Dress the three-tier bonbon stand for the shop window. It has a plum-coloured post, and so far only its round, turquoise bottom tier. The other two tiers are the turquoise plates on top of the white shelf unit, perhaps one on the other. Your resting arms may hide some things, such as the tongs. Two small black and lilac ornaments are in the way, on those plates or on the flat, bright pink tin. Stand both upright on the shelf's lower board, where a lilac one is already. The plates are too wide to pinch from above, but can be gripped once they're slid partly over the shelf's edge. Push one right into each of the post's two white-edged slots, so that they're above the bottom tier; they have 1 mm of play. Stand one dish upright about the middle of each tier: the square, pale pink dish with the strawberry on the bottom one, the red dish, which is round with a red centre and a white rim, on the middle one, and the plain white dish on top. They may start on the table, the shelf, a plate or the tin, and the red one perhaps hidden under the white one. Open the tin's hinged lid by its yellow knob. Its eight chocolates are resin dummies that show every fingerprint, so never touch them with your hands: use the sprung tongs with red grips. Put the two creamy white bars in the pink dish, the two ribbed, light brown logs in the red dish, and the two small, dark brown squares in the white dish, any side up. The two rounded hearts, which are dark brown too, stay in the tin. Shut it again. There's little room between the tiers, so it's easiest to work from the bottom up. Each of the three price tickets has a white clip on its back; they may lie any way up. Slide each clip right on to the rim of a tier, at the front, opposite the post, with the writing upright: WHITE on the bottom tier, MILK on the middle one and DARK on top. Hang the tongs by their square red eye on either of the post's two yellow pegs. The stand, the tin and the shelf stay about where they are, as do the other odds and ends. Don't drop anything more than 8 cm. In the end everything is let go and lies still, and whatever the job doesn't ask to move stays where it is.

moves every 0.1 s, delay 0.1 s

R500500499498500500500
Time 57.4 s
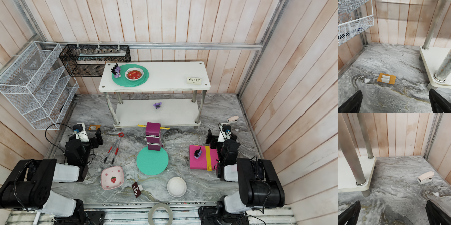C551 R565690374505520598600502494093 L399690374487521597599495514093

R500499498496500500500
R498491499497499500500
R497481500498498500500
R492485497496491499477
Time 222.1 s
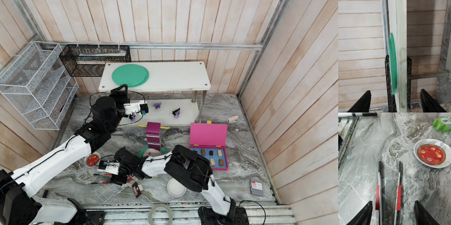C551 R428714323421562500500500600059 L455632384516512598496599489069

R496499496
R498499498
hold
hold
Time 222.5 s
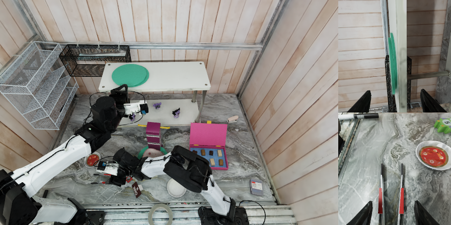C551 R427713322421561499500501600059 L455632384516512598496599489069

hold
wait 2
R498502500
R496504500
R494504500
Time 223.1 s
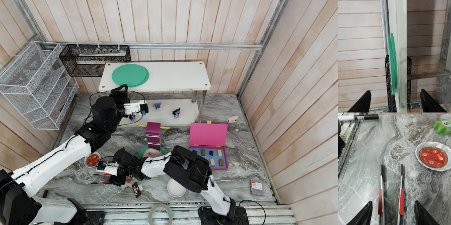C551 R427714322420561499500501600059 L455632384516512598496599489069

R493504499
R492503498
R492503498
R492503498
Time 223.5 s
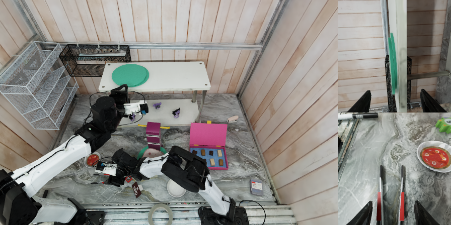C551 R425715322420561499499501600059 L455632384516512598496599489069

R492503499
R492503500
R492503500
R492503500
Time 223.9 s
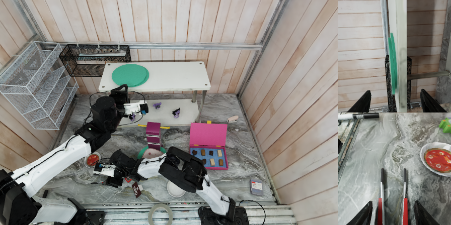C551 R422716321420560498499502600059 L455632384516512598496599489069

R495504500
R496504501502502501500
R498506502
R499507503
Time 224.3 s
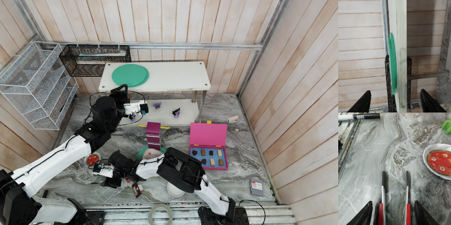C551 R421717321420559498498502600059 L455632384516512598496599489069

R501509502
R502510502
R502510501
R503512501
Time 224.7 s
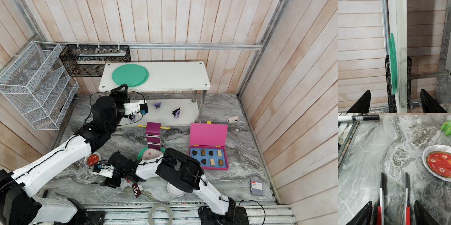C551 R420718321419558498499501600059 L455632384516512598496599489069

R504513501501501497500
R505514500501501497500
R505512500501501497500
R504510501501501497500
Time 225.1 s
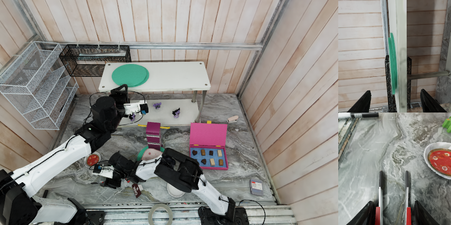C551 R420720321419559498499501600059 L455632384516512598496599489069

R505510500501501497500
R505510500501501497500
R505510500501501497500
R505510500501501497500
R505510500501501497500
R505509500500501497500
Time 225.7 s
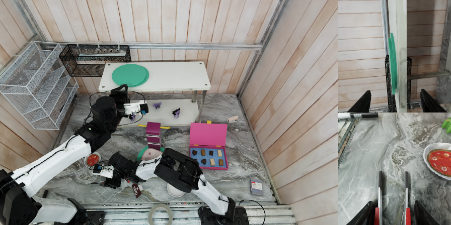C551 R420720321419558499499501600059 L455632384516512598496599489069

R505509499500501497500
R505509499500501497500
R500500500500500500500
hold
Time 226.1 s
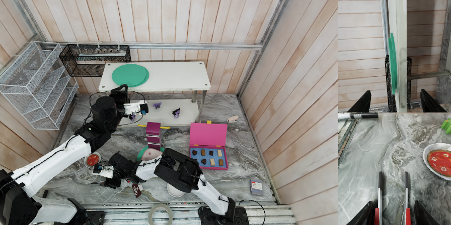C551 R420720321418558499499500600059 L455632384516512598496599489069

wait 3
R500499500
R500499500500500500494
R500499500500500500494
R500499500500500500488
R500500501500500500488
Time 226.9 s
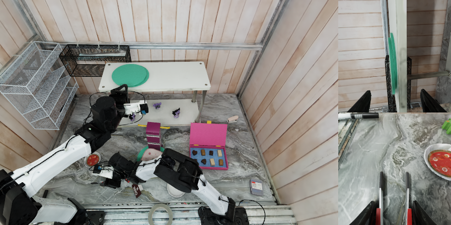C551 R420720321418558499499500600050 L455632384516512598496599489069

R500499502500500500488
R500500502500500500493
R500499502
hold
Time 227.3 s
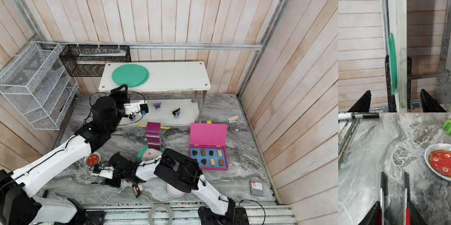C551 R420720321418558498499501600039 L455632384516512598496599489069

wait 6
R501493499500500499500
R502487499500501498500
R504479501499503498500
R505471503499505498500
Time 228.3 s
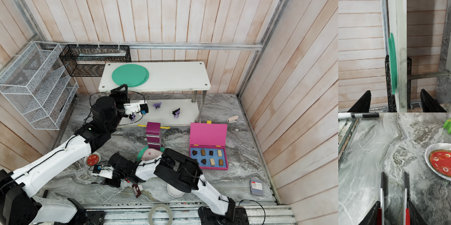C551 R420720321420560498499501600039 L455632384516512598496599489069

R512466506498512496500
R515462509497518495500
R519454508497522496500
R521449506498524498500
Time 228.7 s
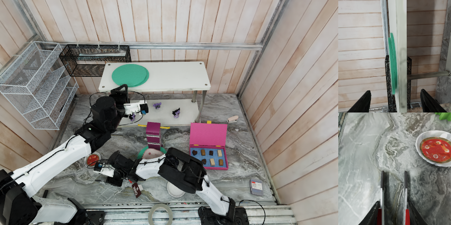C551 R426717323428569508512502599039 L455632384516512598496599489069

R525446504499523500500
R527446504499523502500
R531447505499522503500
R534448506499521504500
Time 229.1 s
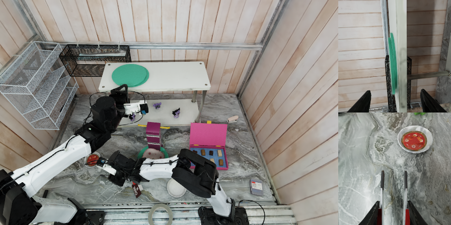C551 R435707324435573521532501595039 L455632384516512598496599489069

R537452506499520504500
R539456507500518505500
R531464506500514506500
R532468507500513506500
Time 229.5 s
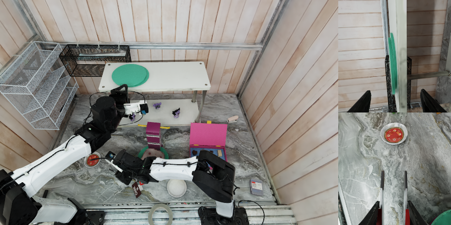C551 R447698324441575530547501588039 L455632384516512598496599489069

R534469508500513506500
R530470509501512506500
R532467510502512507500
R534468510502512507500
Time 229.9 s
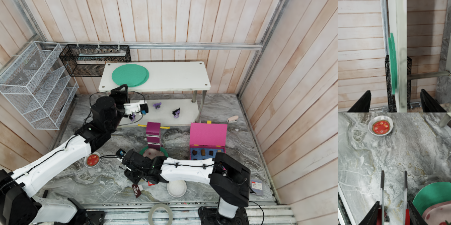C551 R458695326446576535555500584039 L455632384516512598496599489069

R531473508501510506500
R533474509502510506500
R535475508502510506500
R532479506502509506500
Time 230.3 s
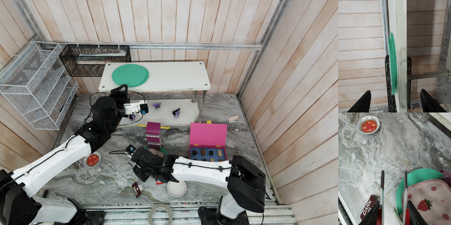C551 R469692328450577540562499579039 L455632384516512598496599489069

R534477508502509506500
R535477509502510507500
R529480507502508506500
R530480507503509506500
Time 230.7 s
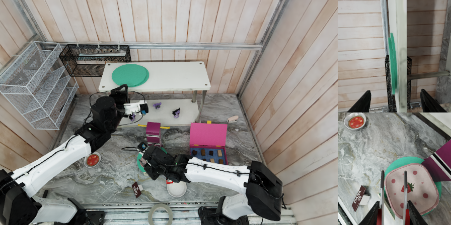C551 R481689330454577544568499573039 L455632384516512598496599489069

R530480507503509506500
R535482507503509506500
R537481509503510506500
R537483507503509505500
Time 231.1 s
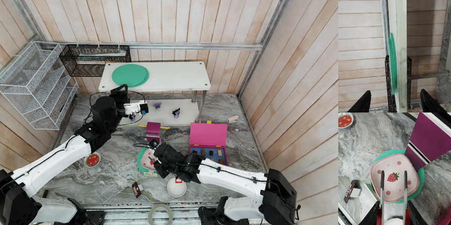C551 R492686331457577548573499568039 L455632384516512598496599489069

R538486504503509504500
R541490502502509502500
R543492501501508501500
R534493501501506502500
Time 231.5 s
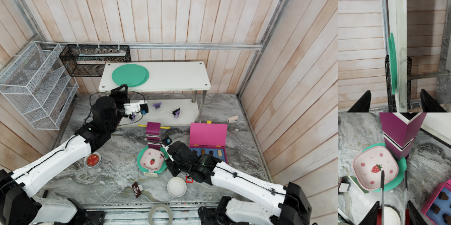C551 R506685333463577552580498560039 L455632384516512598496599489069

R533495500500506502500
R534497498499506502500
R528497498499504502500
R530498500498506502500
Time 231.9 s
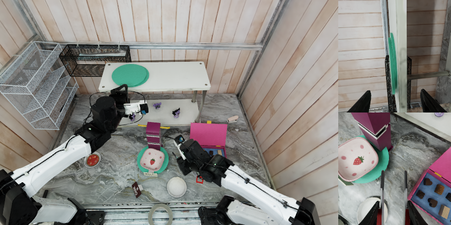C551 R519685333471580553586497551039 L455632384516512598496599489069

R531501500496506501500
R525501500497505502500
R527502499496506501500
R528504499494507501500
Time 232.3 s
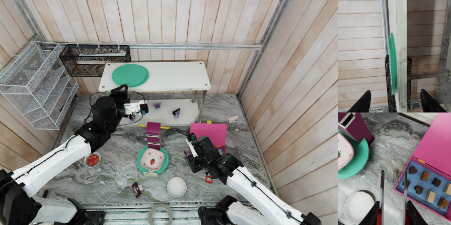C551 R529687334479584550590498543039 L455632384516512598496599489069

R532506501493509501500
R533507502492510500500
R529508502492509500500
R528508503493509501500
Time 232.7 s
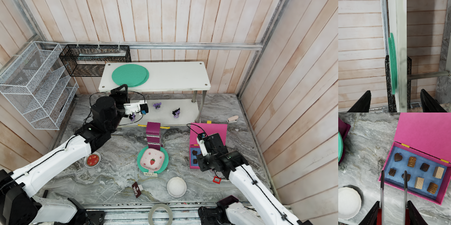C551 R543693334489591540596498529039 L455632384516512598496599489069

R527507506495510501500
R523505508497509502500
R515503508499506502500
R511502507500505502500
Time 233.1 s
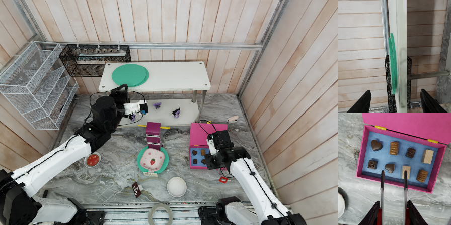C551 R553698334497595530599499515039 L455632384516512598496599489069

R508502507501504502500
R507502507502504502500
R506502508503504502500
R502499508504502503500
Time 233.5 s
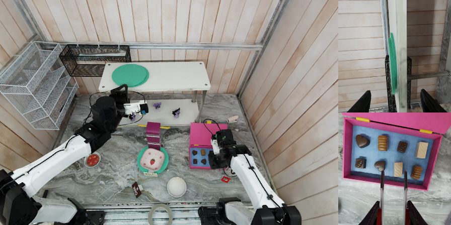C551 R557700334499597526600499510039 L455632384516512598496599489069

R501500508504502503500
R501501507504501502500
R501502507504502502500
R501504506503502502500
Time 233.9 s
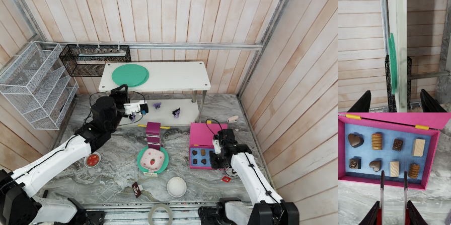C551 R558702334499597524600499507039 L455632384516512598496599489069

R501503506503502502500
R500501506504501502500
R499498507505501502500
R498497507506500502500
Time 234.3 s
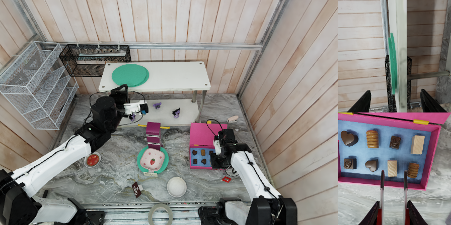C551 R559703333500598521600499506039 L455632384516512598496599489069

R497497507506500502500
R497497507506500502500
R497496506505500502500
R498496505505500502500
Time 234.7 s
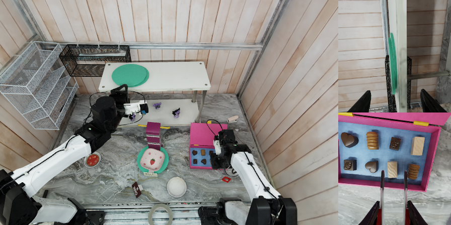C551 R559703334499597524600500506039 L455632384516512598496599489069

R499497503503500501500
hold
hold
hold
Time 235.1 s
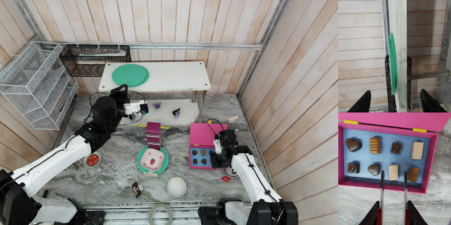C551 R558703335498596527600500506039 L455632384516512598496599489069

hold
R500502498497497500500
R499504496495494500500
R500506496493493500500
R501506497492493500500
R501503498494495500500
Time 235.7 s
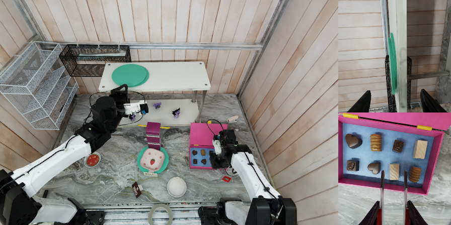C551 R558705334497598522599501510039 L455632384516512598496599489069

R500498500497497500500
R500495501
R500494502
R500498503
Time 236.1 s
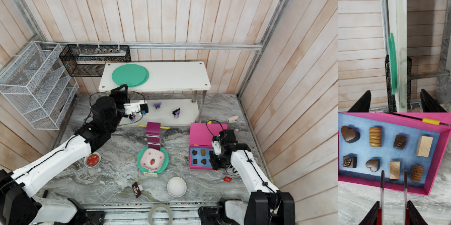C551 R559706334496598519599501513039 L455632384516512598496599489069

R500504504501499500500
R500510502
R500512502
R500513499
